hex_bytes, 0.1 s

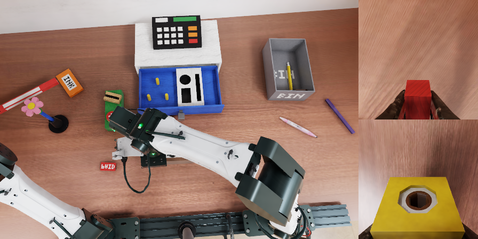R -77 698 130, -8 100 -5, -10 4 99, 52. L -594 696 258, -13 98 12, -55 -17 82, 18. Camera 786, 0 95 32, 100 0 0

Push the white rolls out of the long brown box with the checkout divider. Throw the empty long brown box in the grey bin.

7ED7B677C82C95284AE4A78287671572F8318E5FFF
